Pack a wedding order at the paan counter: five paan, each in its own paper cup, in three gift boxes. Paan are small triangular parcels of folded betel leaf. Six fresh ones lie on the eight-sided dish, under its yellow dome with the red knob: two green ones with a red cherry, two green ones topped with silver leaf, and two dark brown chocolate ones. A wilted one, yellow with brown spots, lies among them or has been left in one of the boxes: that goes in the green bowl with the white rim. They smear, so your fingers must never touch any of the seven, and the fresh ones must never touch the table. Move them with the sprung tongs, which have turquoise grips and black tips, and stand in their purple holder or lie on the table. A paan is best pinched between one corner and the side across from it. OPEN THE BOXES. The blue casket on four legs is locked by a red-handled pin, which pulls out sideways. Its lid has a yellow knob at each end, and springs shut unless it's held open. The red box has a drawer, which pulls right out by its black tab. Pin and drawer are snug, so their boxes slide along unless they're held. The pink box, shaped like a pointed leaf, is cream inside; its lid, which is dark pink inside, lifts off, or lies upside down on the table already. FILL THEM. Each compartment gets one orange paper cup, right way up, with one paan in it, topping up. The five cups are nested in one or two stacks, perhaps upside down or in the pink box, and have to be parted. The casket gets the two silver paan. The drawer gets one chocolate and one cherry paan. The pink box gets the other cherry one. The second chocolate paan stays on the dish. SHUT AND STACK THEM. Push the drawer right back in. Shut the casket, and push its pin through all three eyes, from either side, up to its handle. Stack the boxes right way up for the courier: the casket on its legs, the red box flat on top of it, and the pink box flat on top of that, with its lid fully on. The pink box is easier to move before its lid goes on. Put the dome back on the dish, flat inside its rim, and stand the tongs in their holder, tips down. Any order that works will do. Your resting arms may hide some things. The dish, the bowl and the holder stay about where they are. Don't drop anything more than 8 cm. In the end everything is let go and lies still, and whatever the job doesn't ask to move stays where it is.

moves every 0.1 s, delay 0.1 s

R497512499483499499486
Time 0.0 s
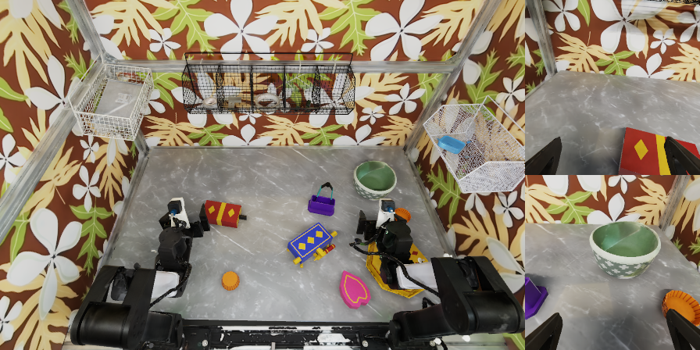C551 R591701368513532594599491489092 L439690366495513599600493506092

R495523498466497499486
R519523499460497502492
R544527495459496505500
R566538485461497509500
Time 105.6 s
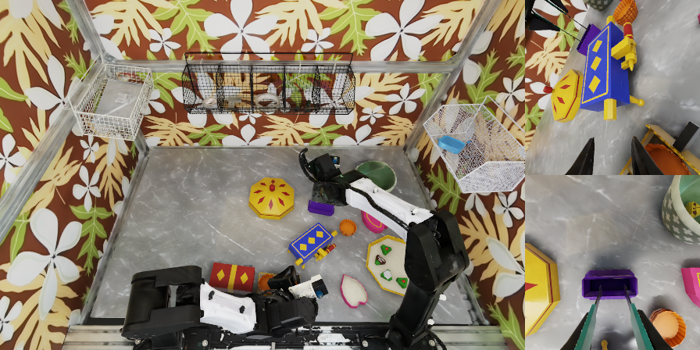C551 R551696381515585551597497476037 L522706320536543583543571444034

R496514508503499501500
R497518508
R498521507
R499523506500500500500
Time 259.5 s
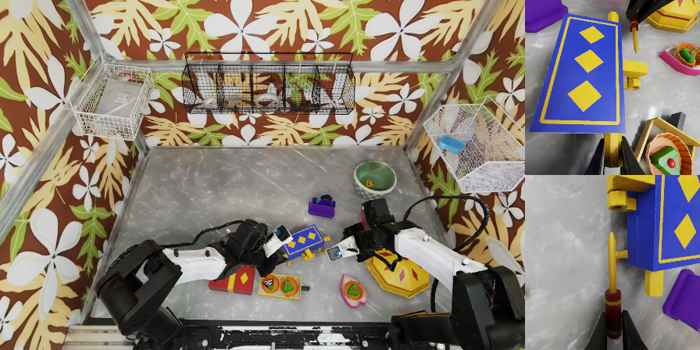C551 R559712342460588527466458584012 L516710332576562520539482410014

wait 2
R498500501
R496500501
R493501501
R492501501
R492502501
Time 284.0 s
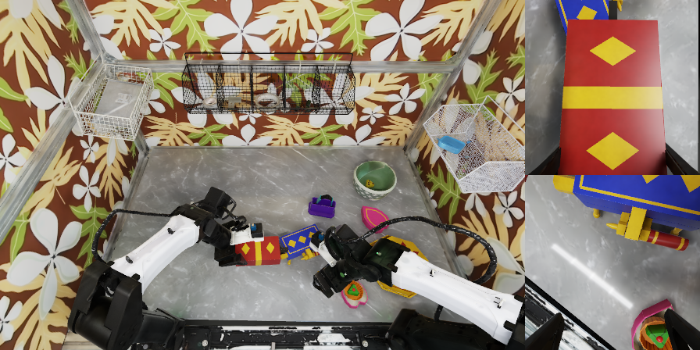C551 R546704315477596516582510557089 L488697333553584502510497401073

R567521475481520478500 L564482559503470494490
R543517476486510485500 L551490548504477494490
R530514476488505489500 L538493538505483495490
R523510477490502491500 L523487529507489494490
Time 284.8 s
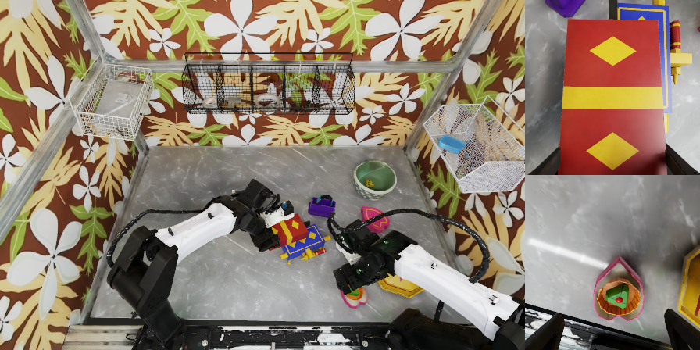C551 R563709313497600505593501536089 L507701346549586514538493408073

R512504486494501495500 L510481516508500495490
R507501492497500498500 L509481515507500495490
R503500496 L508485512506500496490
R501500498 L504491507504501497490
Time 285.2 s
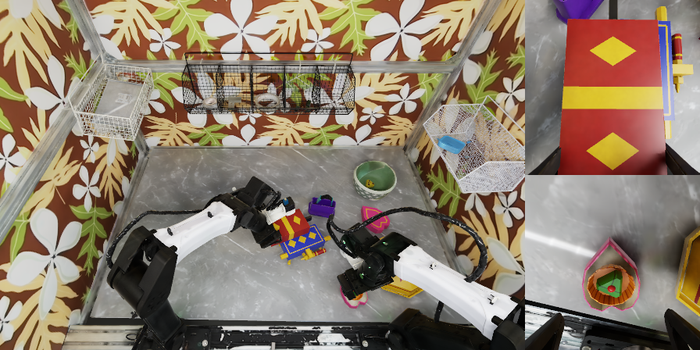C551 R566710309502600499594498535089 L509698349551584518539496408073

L501497502
hold
hold
hold
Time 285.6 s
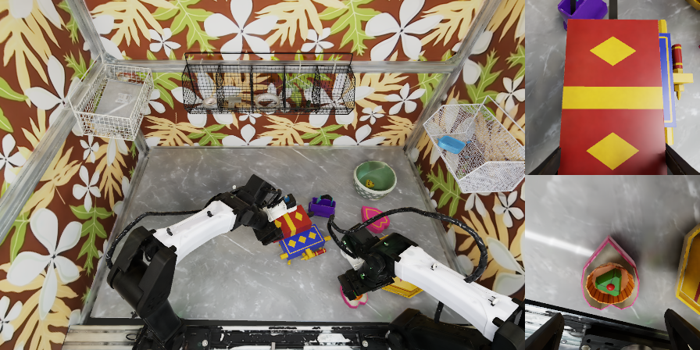C551 R566710309502600499594498535089 L510696351552583520539498408073

hold
hold
hold
hold
hold
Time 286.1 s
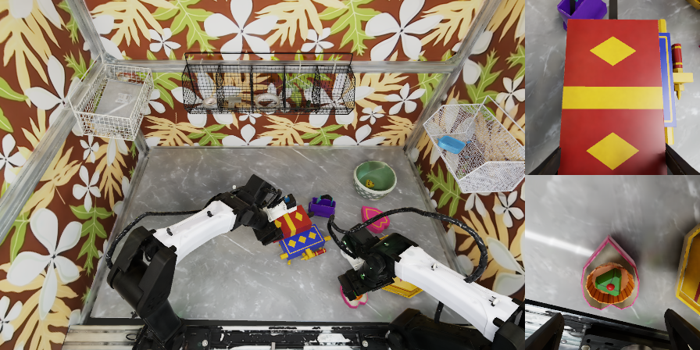C551 R566710309502600499594498535089 L510696351553583520538498408073

hold
L508499494499499500490
L516498490
L522498486
L525497486
L525497489501497500490
L525496493502496500490
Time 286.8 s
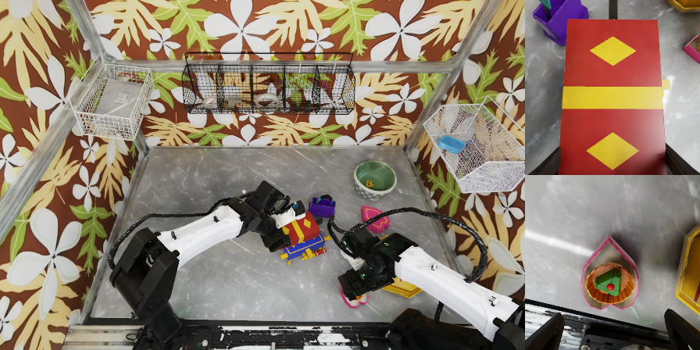C551 R566710309502600499594498535089 L516696344553583517535496407073

L519502500502496499490
L512508505502496499490
L505514509501496500490
L501519507500496502490
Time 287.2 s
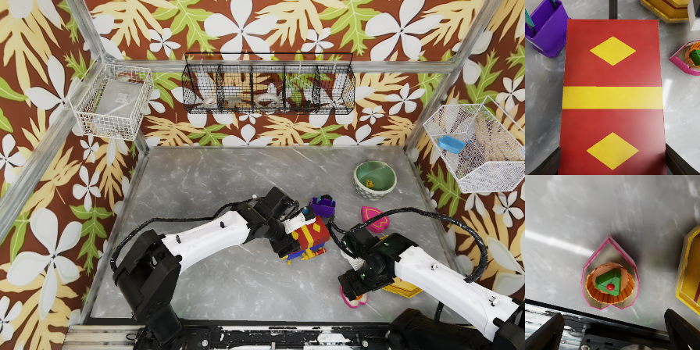C551 R566710309502600499594498535089 L522695341555581518535497406073

L498523504499497503490
L496526502498497504490
L496521503499497503490
L497516503499497503490
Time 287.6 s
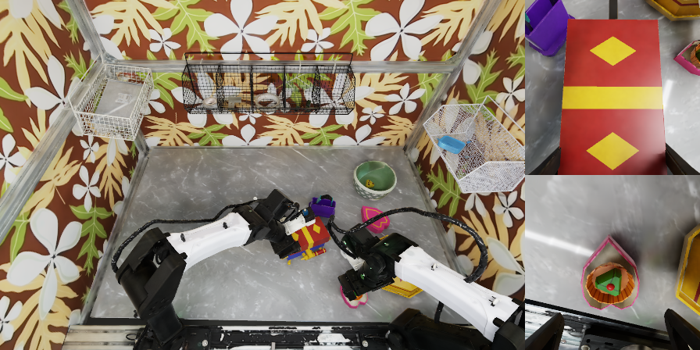C551 R566710309502600499594498535089 L523699341555582518535497406073

L498511504500497502490
L498510504500497502490
L498511504500497503490
L497511503499497503490
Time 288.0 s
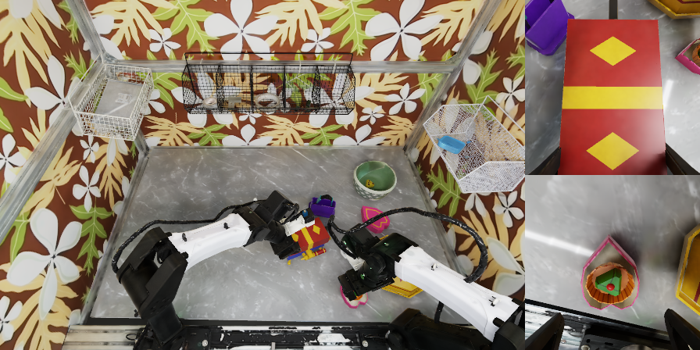C551 R566710309502600499594498535089 L523700342555581518535497406073

L497510503499497503490
L497507502499498502490
L499503500
L500501500
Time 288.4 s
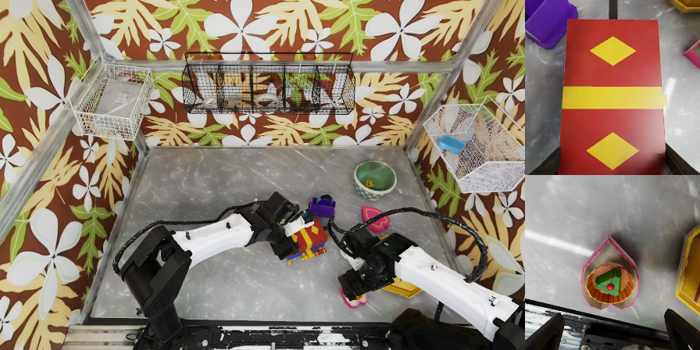C551 R566710309502600499594498535089 L522702342553583519537498407073

hold
hold
hold
R497511502501500501500 L500501499500500500521
R495523505503500502500 L499500499500500500521
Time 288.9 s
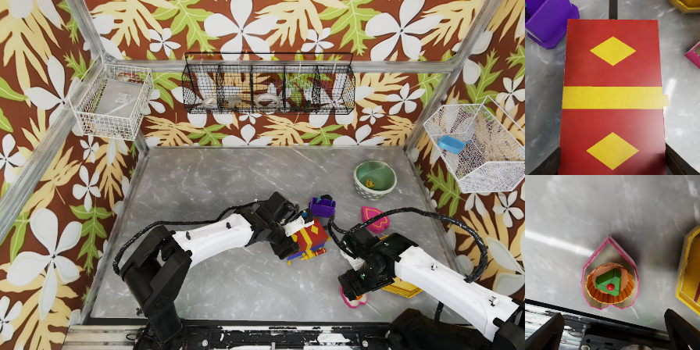C551 R566710308502600499594498535089 L522702342553583520538498407075

R495528505503501502500 L498501499499500501514
R494527507503501502500 L496503497
R494523506502500501500 L492492499499500501500
R496521504501501501500 L488481501499499500500
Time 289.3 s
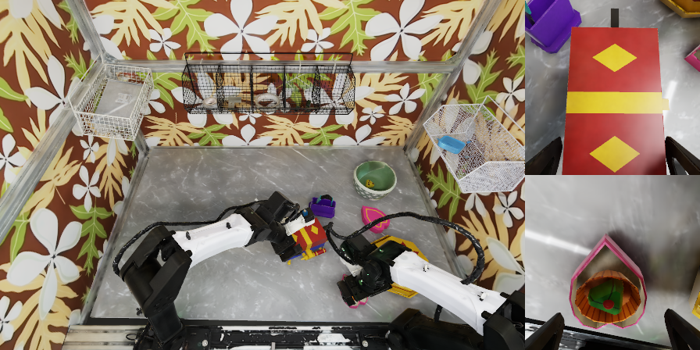C551 R567719307503600498593498535089 L523701343554582520538498407092

R496514503 L485477498499500500500
R496507505 L485471494499501500500
R495502506503501501500 L489467492
R496501505 L492466490
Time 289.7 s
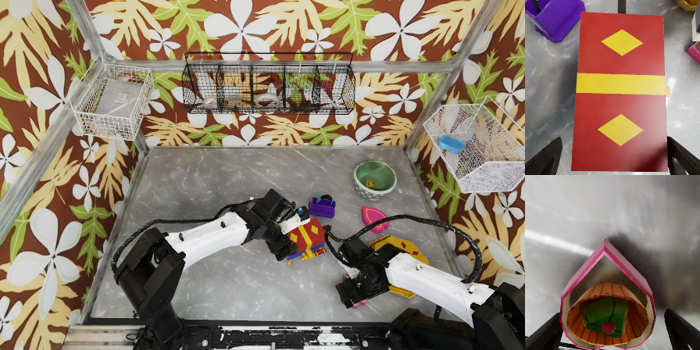C551 R567723307503600498593498536089 L518699342551584520539497408092

R497501503501501501494 L494474493
R497501503501501501494 L496481495
R498501502500501500488 L497487497
R499500501500501500488 L498488498
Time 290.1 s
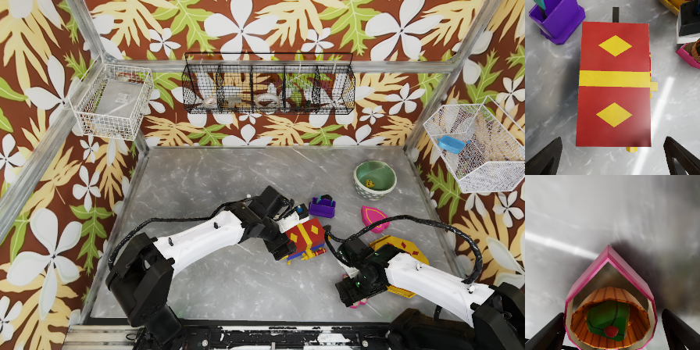C551 R566723308502600499593498536082 L517695341551584519539497408092

R499500501500500500488 L499487498
R499499501500500500488 L500487499
R499499501500500500488 L500490500
R499499501500500500494 L500495501
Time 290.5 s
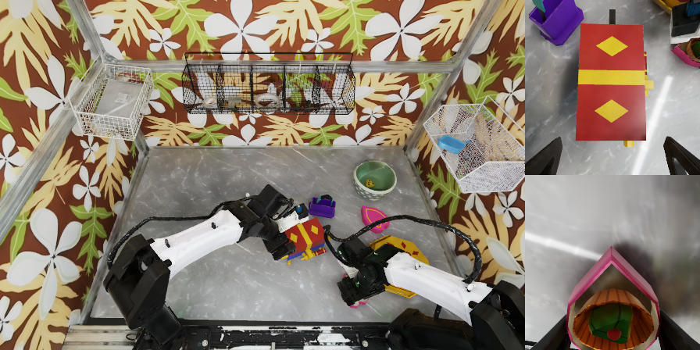C551 R566723308502600499594498535070 L517692340552583518538497407092

R499499501500500500494
R499499501500500500494
R499499501500500500504
hold
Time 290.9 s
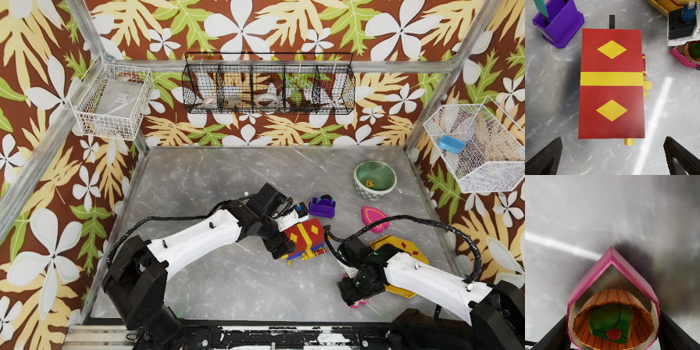C551 R566723308502600499594498535070 L517691340553583519537497407092

hold
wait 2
R499493502502500501500 L488497489499500502500
R498488504502500502500 L475493477497500504500
R499486502 L467480471498500503500
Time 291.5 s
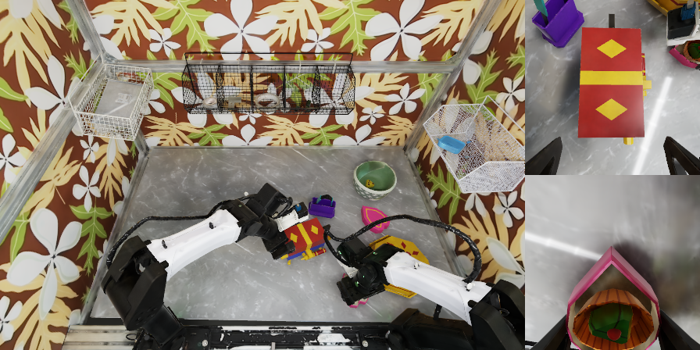C551 R566723308502600499594498535070 L516690339553583518537497407092

R501486499500500500500 L464471470
R504487495 L457474464498500502500
R506486493497500498500 L449481458497501503500
R505480493498499498500 L444492452496501504500
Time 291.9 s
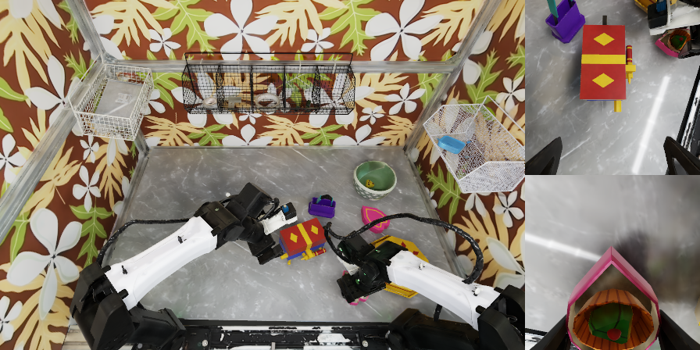C551 R566719309502600500594499535070 L506678332554581521538499407092

R505475494498498498500 L441502449496501504500
R498469502497487498500 L454512458496501504500
R491465509495477498500 L465517469496500504500
R484462517496467498500 L482517482496501504500
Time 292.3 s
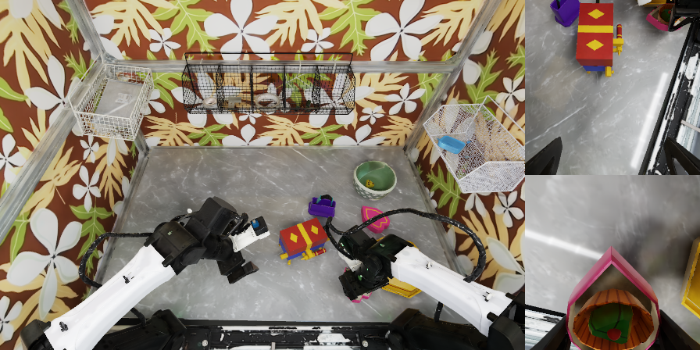C551 R565711310502600499592498539070 L489673319555580523538500408092

R480461521497462499500 L491516491495501504500
R477461525498455499500 L496513495496501503500
R475463528498450499500 L498512496496500502500
R473468531498446499500 L498512496497500502500
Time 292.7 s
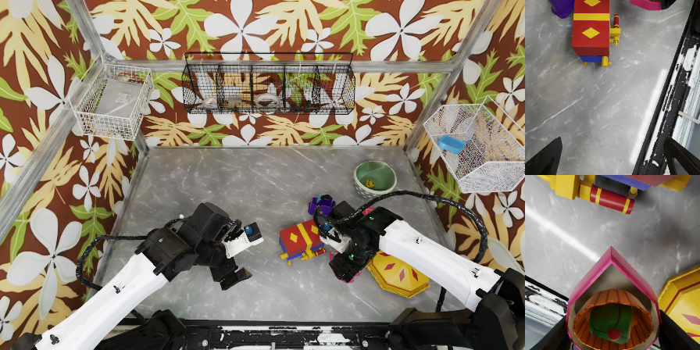C551 R556698320502600500573499569070 L486674317554581522538500407092

R473473531498444499500 L498512496497500502500
R472478532498443498500 L499509497497500502500
R472482532498442498500 L500504499
R471491533498441498500 L500502499
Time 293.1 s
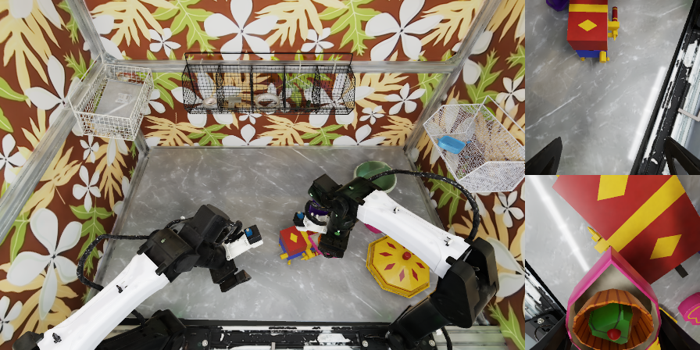C551 R544689334500600502529498596070 L486677316553582520538498407092

R471500534499441498500
R478506525499452498500
R485509517498463498500
R494505506498477498500
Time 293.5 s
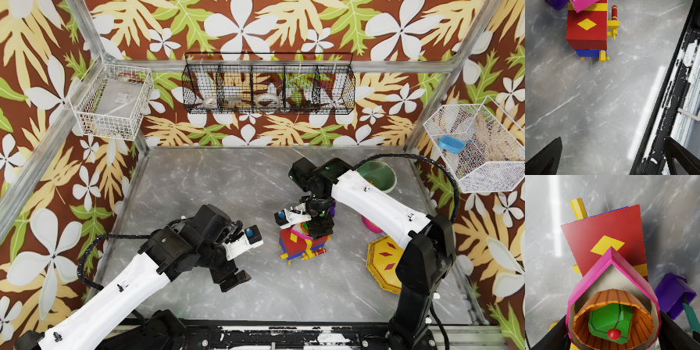C551 R534689346500600502480498598070 L486677316553583520538498407092

R499501502499486498500
R502500498499492499500
R503499497499495499500
R503500497498497499500
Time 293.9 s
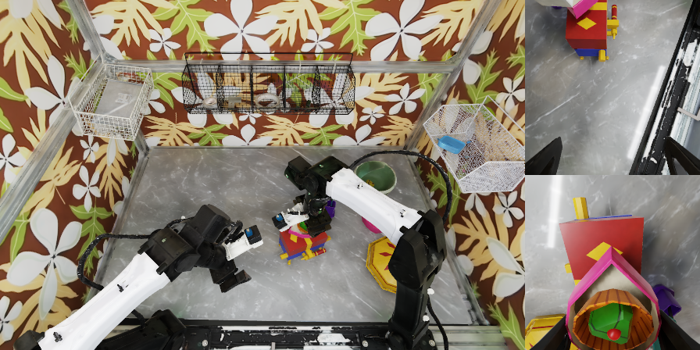C551 R532690348500600502467498594070 L486677316553583519538498407092

R503500497498497499500
R503500497
R502500498
hold
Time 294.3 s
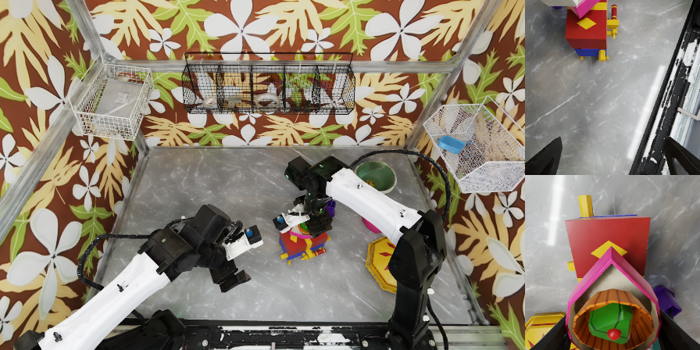C551 R533690347501600501464499593070 L486677316553583519538498407092

hold
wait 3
R498507501502500499500
R496513502504499497500
R497517502504499497500
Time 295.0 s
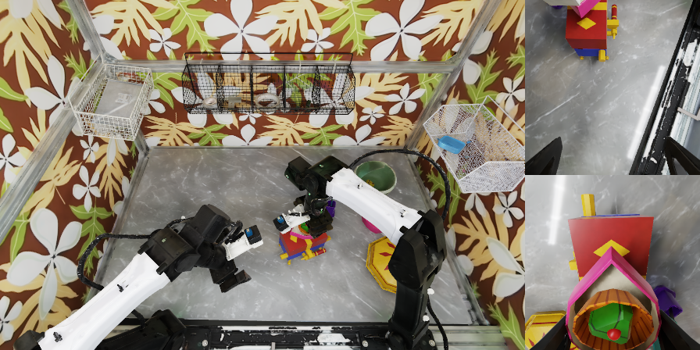C551 R533690347501600501463499593070 L486677316553583519538498407092

R498520500502499497500
R500519499
R502518499500501498500
R502515499
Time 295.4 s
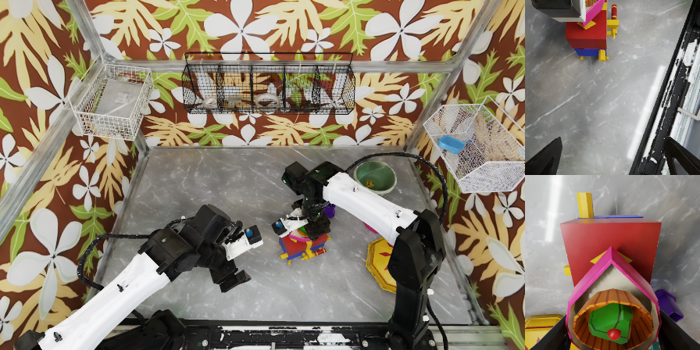C551 R532694347503600503462499592070 L486677316553583519538498407092

R501510500
R500508500
R501508499
R501508499
